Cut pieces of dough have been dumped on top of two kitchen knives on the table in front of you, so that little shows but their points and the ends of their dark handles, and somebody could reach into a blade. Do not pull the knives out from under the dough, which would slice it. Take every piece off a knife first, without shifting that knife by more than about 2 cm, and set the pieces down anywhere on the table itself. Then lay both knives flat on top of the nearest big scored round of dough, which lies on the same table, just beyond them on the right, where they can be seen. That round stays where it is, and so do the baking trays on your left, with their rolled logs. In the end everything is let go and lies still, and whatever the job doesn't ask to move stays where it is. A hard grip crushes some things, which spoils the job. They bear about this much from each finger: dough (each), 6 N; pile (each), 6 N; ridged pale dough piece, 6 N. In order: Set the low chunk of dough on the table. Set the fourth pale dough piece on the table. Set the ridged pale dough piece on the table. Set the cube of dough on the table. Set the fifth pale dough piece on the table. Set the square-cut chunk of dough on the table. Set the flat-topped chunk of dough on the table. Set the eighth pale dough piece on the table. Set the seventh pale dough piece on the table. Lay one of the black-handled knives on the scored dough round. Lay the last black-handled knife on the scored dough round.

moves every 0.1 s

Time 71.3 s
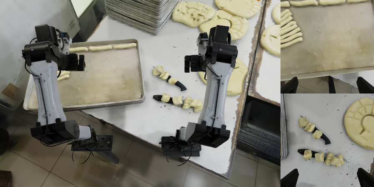C563 R560657362501589546600499501095 L424657365502588547600499499095

R501501495502506500500
R502501490504511501500
R506517486503526503500
R509529486501538504500
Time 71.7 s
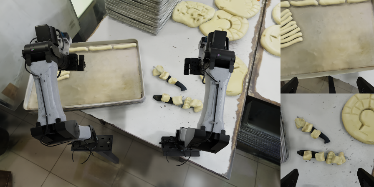C563 R560662359505589546599500488095 L424657365502588547600499499095

R513544488499549506475
R518550492498558507475
R521556493497563506487
R521558493497565504500
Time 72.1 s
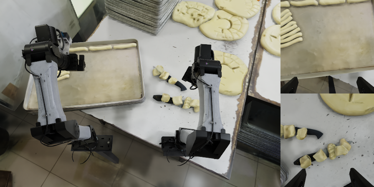C563 R563680354519593531580503440071 L424657365502588547600499499095

R521558492498566503500
R521557489498567503500
R519551488500564502500
R518546487500561501500
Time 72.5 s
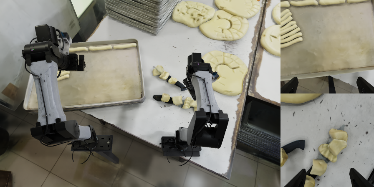C563 R566698352527596511538500408071 L424657365502588547600499499095

R516539488500553500500
R514533488500546499500
R511523489500535499500
R509516490499526498500
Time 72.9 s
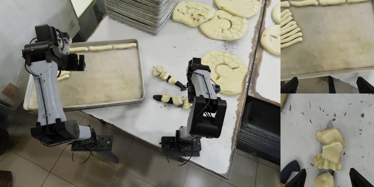C563 R570711350526596498489500401071 L424657365502588547600499499095

R506508492499516498500
R503504492498509498500
R503502491497505498500
R503502490496503498500
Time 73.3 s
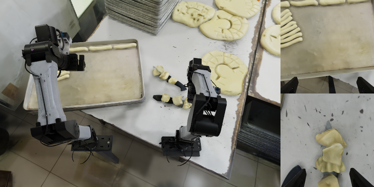C563 R571712350526596497480503402071 L424657365502588547600499499095

R503502490496502498500
R503501490495502498500
R503501490496501498500
R502500492496501499500
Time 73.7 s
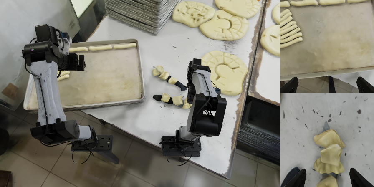C563 R571712349527596496479502402071 L424657365502588547600499499095

R502500494497500499500
R501499496
hold
hold
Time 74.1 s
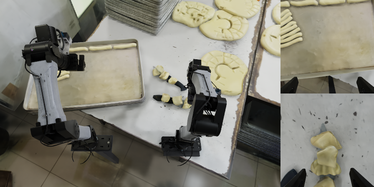C563 R571712347528596493478499402071 L424657365502588547600499499095

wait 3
R501505501
R502510501500501500500
R504516501
R505519502501502500500
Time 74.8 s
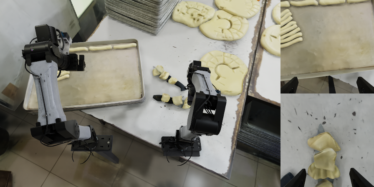C563 R572715346527596491477497403071 L424657365502588547600499499095

R506520503
R506519505503501500500
R505517506503500500500
R505515507503499500500
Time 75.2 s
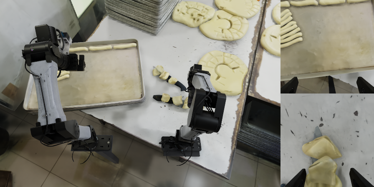C563 R573721345527596489475496403071 L424657365502588547600499499095

R504511507503498500488
R503508506503498500488
R501504505503499500493
R500503505
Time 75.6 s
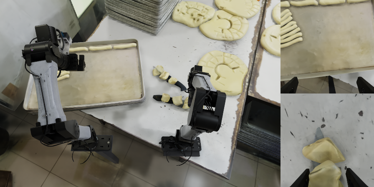C563 R574723346527596491475498403059 L424657365502588547600499499095

R500502504
R500502503
R500502503
R500501502
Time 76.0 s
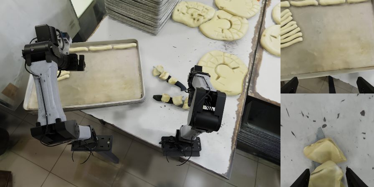C563 R574723346527596492475499403059 L424657365502588547600499499095

R500500502501499500480
R500499501500499500480
R500499500500499500489
hold
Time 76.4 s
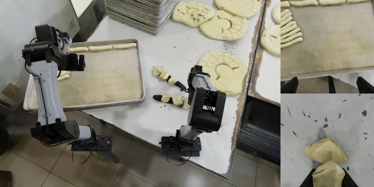C563 R574723347528596492476499403040 L424657365502588547600499499095

hold
hold
R500485501502500500500
R501471502504500499500
R517465490504500499500
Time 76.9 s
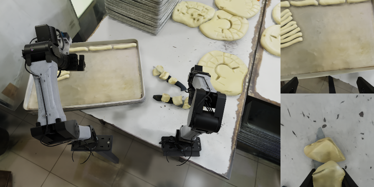C563 R575721346528596493476500403040 L424657365502588547600499499095

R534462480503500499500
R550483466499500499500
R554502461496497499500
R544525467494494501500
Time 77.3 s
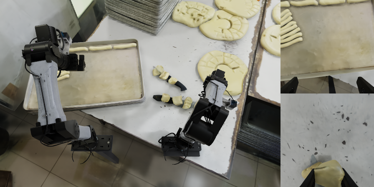C563 R590717334528596490468499405040 L424657365502588547600499499095

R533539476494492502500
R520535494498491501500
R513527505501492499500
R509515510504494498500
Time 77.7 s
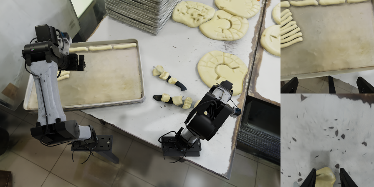C563 R597727328527595487474494404039 L424657365502588547600499499095

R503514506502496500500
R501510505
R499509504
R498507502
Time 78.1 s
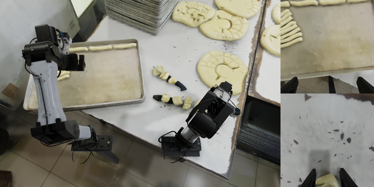C563 R598729329529595488476496403039 L424657365502588547600499499095

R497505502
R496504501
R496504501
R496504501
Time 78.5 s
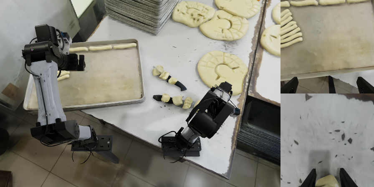C563 R598730329529595489476496403039 L424657365502588547600499499095

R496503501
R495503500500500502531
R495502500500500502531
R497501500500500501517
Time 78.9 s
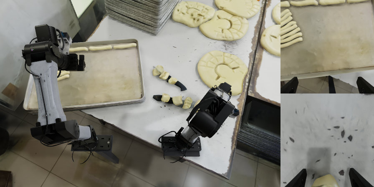C563 R596731329526596489476495403069 L424657365502588547600499499095

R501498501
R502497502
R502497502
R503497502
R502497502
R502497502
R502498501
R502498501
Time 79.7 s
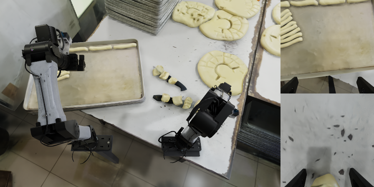C563 R596731329526596489476495403070 L424657365502588547600499499095

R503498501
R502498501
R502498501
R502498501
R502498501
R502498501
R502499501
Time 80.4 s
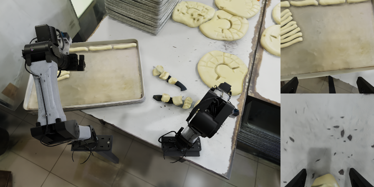C563 R597731329527596489476495403070 L424657365502588547600499499095

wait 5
R502485503502500498500
R503471503504500497500
R498451504503496497500
R492439503501493499500
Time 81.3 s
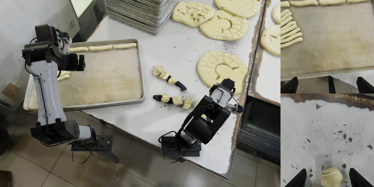C563 R599719332533594496477503403070 L424657365502588547600499499095

R470463514498478499505
R452493525496465499505
R444520526493460500500
R452529523494464499500
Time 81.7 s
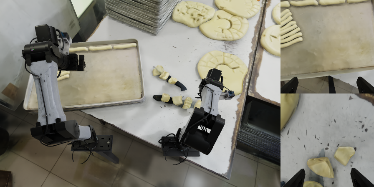C563 R586713342535593507512504401074 L424657365502588547600499499095

R470526517495474498500
R481523514496482498500
R492517507496490499500
R497514501496495500500
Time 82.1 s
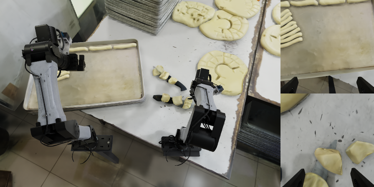C563 R580718347535593512530501405074 L424657365502588547600499499095

R499510497497497500500
R499510495497498500500
R498510494497498501500
R498510494497499501500
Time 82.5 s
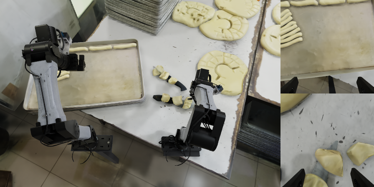C563 R580718347535593512531501405074 L424657365502588547600499499095

R498508495497499501500
R499505498
R499503499
hold
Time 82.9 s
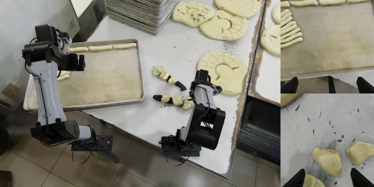C563 R579720346535593511532499405074 L424657365502588547600499499095

hold
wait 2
R501505501
R503509503
R504514504
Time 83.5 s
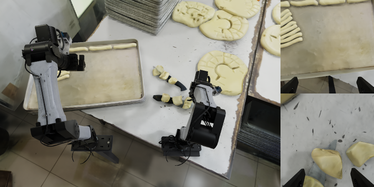C563 R579722346534593510532498405074 L424657365502588547600499499095

R505515506
R507515506
R508515507
R507513507
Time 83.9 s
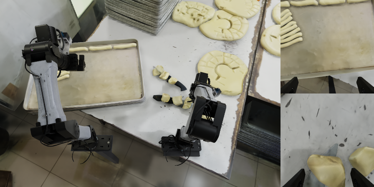C563 R581728347534594508532497405074 L424657365502588547600499499095

R506512507
R504508507503499500500
R503505506
R502502505
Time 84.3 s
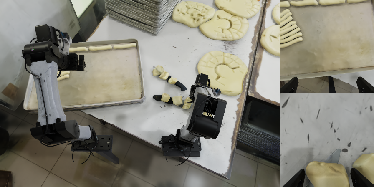C563 R583730348535593510533497406074 L424657365502588547600499499095

R501500504
R500500503
hold
hold
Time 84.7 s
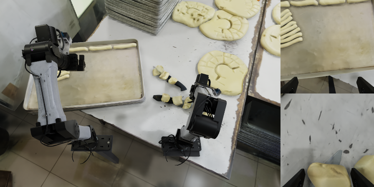C563 R583730348535593510533498406074 L424657365502588547600499499095

hold
R500500501500500501484
R500499501500500501484
R500498501500500500491
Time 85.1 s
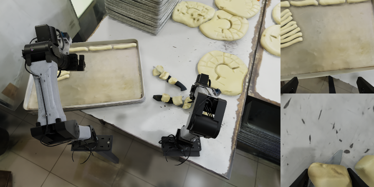C563 R583731348534593511533499406061 L424657365502588547600499499095

R500498501
R500498501
R500498501
R500498501
R500498501
R501498501
R501498502
R501498502
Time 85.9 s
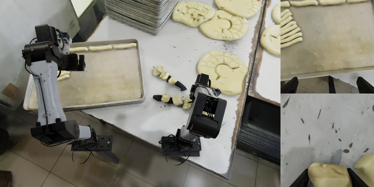C563 R582731348534594510533498406060 L424657365502588547600499499095

R501498502
R501499501
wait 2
R501486502503500499500
R502473504505500498500
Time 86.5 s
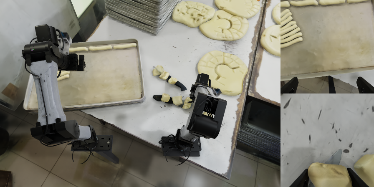C563 R583729348534593510533499406060 L424657365502588547600499499095

R503453504505499498500
R504439502503498498500
R523457495495488498500
R542482486486480498500
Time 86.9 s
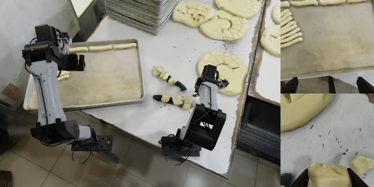C563 R589712351538591518536503407060 L424657365502588547600499499095

R554513481481472498500
R554527488482466497500
R538533500489467497500
R526535509496471496500
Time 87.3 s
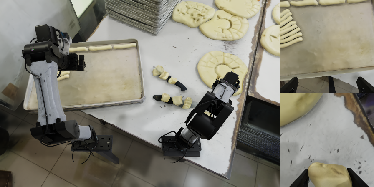C563 R605720344535593508555487417060 L424657365502588547600499499095

R512530511500479497500
R504526509501487498500
R502517507502493498500
R502513506503496498500
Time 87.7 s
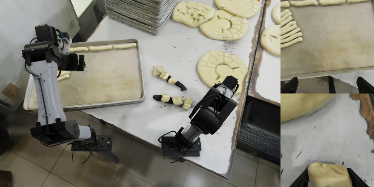C563 R607727345535593512565485426060 L424657365502588547600499499095

R500512504502497499500
R499512502
R498510501
R497508500
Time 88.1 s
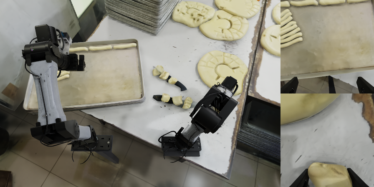C563 R607728346536592513566484426060 L424657365502588547600499499095

R497507500
R496507499
R497506499
R498504500
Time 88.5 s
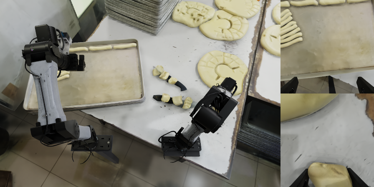C563 R607730346535593513567485427060 L424657365502588547600499499095

R499501500500500501515
R499500499500500501515
R499500499500500501509
hold
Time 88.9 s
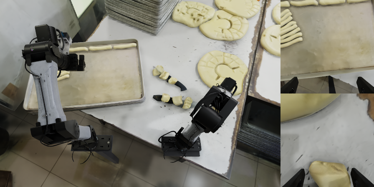C563 R606730346535593514567486427074 L424657365502588547600499499095

hold
R499500498
R500500498
R499500498
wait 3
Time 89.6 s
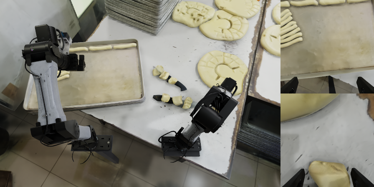C563 R606730346535593514567486427074 L424657365502588547600499499095

hold
hold
hold
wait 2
R502483502503500498500
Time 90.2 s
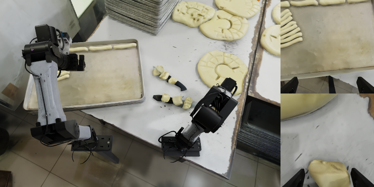C563 R606730346534593513567486427074 L424657365502588547600499499095

R503467504505500496500
R501447503505502496500
R500433504504503497500
R477447505504520503500
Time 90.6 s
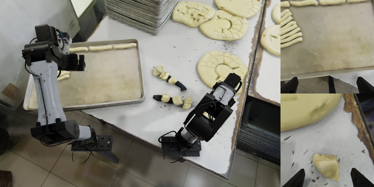C563 R607715347538591518565488425074 L424657365502588547600499499095

R453469501503536509500
R430502496500550515520
R427519489498560516520
R433519489499566513511
